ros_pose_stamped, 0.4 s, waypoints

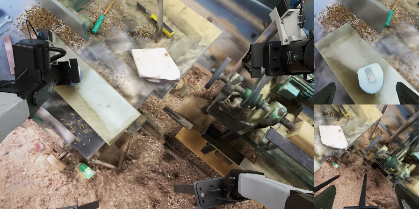R 276 -329 308, 45 1 -89, -3 -100 -2, 92. L 438 180 121, 70 -7 -71, -9 -100 1, 92. Camera 57 1 729, 33 -14 -93, -17 -98 9
right_pose: {position: {x: 0.2762, y: -0.3291, z: 0.3080}, orientation: {x: -0.972, y: 0.018, z: -0.233, w: 0.007}}
right_gripper: {position: 0.0922}
left_pose: {position: {x: 0.4379, y: 0.1803, z: 0.1206}, orientation: {x: 0.924, y: -0.042, z: 0.380, w: 0.022}}
left_gripper: {position: 0.0922}

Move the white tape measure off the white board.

left_pose: {position: {x: 0.4515, y: 0.1665, z: 0.1024}, orientation: {x: 0.917, y: -0.042, z: 0.395, w: 0.023}}
